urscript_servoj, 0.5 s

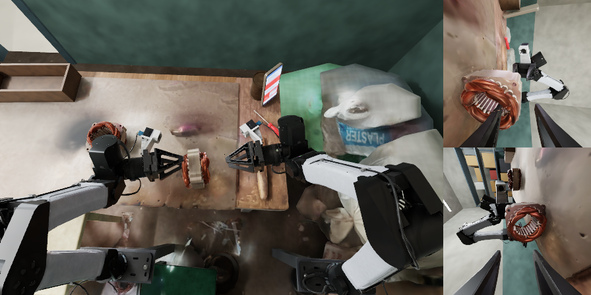R joints 24 113 52 24 -74 55, 293 -4 96, -18 97 -17, 0 -17 -98, 51. L joints -1 93 24 38 74 -60, 280 144 108, 22 -96 -14, 3 -14 99, 53. Camera 105 15 702, 36 2 -93, 5 -100 0
servoj([0.4134, 1.9786, 0.9029, 0.4107, -1.2835, 0.9584]) # right
rq_move(116) # right
servoj([-0.0145, 1.6305, 0.4210, 0.6690, 1.2945, -1.0464]) # left
rq_move(111) # left

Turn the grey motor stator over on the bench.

servoj([0.4537, 2.0566, 0.8556, 0.8753, -1.2742, 1.2688]) # right
rq_move(114) # right
servoj([0.1914, 1.5430, 0.8461, -0.7997, 1.1811, 0.0351]) # left
rq_move(109) # left
